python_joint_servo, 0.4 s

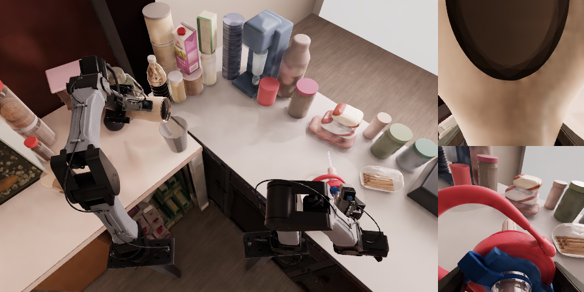R joints -102 73 22 -26 -75 -83, 121 -423 116, 93 -27 -25, -24 -96 13, 86. L joints 8 104 103 -63 16 107, 437 239 223, 45 -20 -87, -86 17 -48, 76. Camera -145 -24 900, 51 -4 -86, -7 -100 0
right.servo_j([-1.788, 1.271, 0.388, -0.449, -1.309, -1.457])
right.gripper.move(0.086)
left.servo_j([0.146, 1.819, 1.789, -1.092, 0.271, 1.875])
left.gripper.move(0.076)

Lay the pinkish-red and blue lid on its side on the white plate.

right.servo_j([-1.842, 1.361, 0.350, -0.373, -1.374, -1.447])
right.gripper.move(0.070)
left.servo_j([0.123, 1.872, 1.842, -1.128, 0.172, 1.860])
left.gripper.move(0.058)
